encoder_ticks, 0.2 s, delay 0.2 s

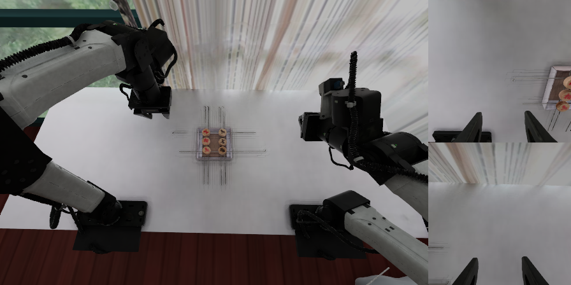R joints 21 46 32 -32 13 13, 251 -255 137, 71 3 -70, 4 -100 -1, 48. L joints -27 96 79 -73 0 -28, 266 177 123, -1 1 -100, 3 -100 -1, 47. Camera -38 2 614, 41 2 -91, 2 -100 -1
2283,2574,2416,1682,2194,2200,48,1746,3139,2945,1212,2047,1726,47

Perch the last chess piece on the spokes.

2283,2574,2416,1682,2194,2200,48,1753,3101,2942,1187,2049,1739,48
